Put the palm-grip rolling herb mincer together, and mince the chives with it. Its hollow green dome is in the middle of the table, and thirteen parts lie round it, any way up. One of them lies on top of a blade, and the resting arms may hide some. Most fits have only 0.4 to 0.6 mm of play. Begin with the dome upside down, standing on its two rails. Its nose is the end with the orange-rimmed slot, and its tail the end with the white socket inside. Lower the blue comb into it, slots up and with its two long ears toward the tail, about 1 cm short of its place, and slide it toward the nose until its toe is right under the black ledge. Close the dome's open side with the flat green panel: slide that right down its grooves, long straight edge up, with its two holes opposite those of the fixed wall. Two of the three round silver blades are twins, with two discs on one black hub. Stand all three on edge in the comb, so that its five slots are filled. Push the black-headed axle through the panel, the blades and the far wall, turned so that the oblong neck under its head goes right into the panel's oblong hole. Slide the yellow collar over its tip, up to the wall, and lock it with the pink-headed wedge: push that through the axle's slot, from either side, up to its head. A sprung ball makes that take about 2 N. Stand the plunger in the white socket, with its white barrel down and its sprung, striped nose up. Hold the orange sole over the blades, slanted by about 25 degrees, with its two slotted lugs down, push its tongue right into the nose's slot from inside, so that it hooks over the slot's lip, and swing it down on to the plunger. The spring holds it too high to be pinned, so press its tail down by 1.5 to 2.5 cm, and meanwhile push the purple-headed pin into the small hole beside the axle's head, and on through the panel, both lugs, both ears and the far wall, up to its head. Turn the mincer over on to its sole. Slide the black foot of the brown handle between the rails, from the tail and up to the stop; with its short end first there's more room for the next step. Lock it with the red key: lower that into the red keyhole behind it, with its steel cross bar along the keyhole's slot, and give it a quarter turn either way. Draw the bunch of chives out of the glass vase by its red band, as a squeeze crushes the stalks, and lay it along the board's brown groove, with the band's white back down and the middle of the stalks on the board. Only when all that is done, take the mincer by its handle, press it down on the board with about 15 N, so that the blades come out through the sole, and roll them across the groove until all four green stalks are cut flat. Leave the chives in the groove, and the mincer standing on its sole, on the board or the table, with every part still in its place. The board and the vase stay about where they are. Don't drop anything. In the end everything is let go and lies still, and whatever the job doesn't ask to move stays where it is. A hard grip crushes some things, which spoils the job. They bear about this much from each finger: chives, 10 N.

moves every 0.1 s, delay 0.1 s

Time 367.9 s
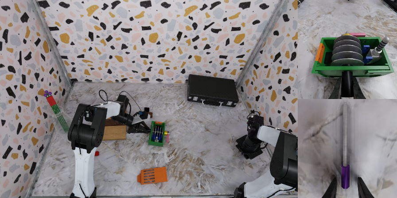C548 R628710345521597509540499408033 L506700371585551485484498401018

R500500500500500500467
R500500500500500500467
R500500500500500500487
R500500500500500500490
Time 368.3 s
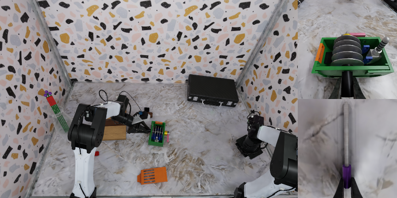C548 R628710345521597509540499408011 L506700371585551485484498401018

R500500500500500500490
R500500500500500500490
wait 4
R500489500
R500478500
R494464506500493500490
R489452512501487500490
R477458519501475500490
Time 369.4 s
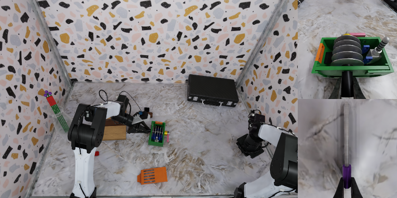C548 R628706345521597508542499409011 L506700371585551485484498401018

R466470520499466501490
R458486518497460501490
R457492519498458501490
R457498520499458501490
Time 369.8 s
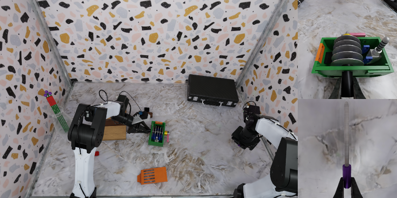C548 R618698352517598514569499428011 L506700371585551485484498401018

R457504522500457501490
R457510521501458501490
R457514521503459501490
R464512517504467501490
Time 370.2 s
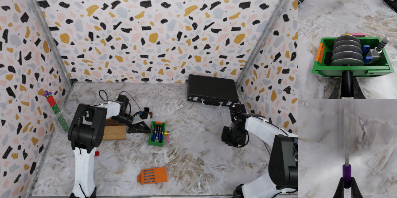C548 R605701356509598516593498463011 L506700371585551485484498401018

R471511512503473501490
R483506508503484500490
R490502506503490500490
R494500504502495501490
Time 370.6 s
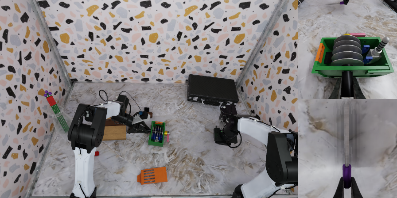C548 R598705359504598519599498487011 L506700371585551485484498401018

R495499503501497501490
R495499503
R496499503
R496499503
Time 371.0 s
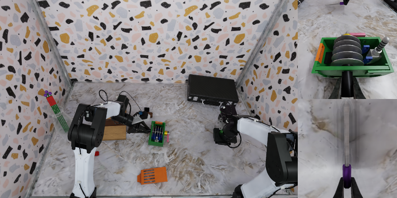C548 R597705359504598520599498489011 L506700371585551485484498401018

R497499502
R498499502
R499498502
R500499502
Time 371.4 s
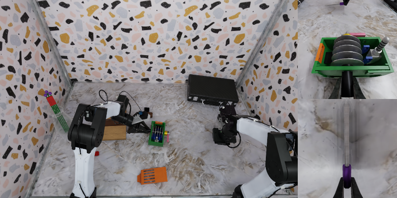C548 R596705359503598520600499490011 L506700371585551485484498401018

R500498501
R500498501
R500498502
R500498501
R500498502
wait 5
R500505499
R501508499
R501511499498500500490
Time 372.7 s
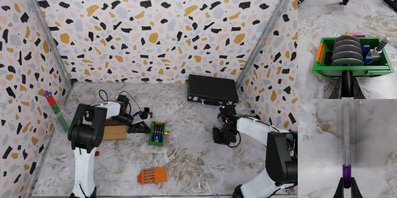C548 R596705360503598521600499490011 L506700371585551485484498401018

R501513498
R501512496
R501511497
R501512497
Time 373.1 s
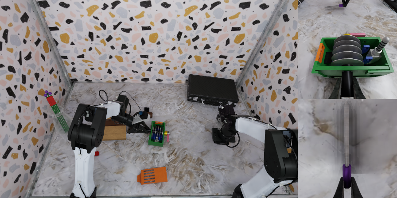C548 R596707361503598519600499490011 L506700371585551485484498401018

R501513495
R501512493
R501509493
R501508494
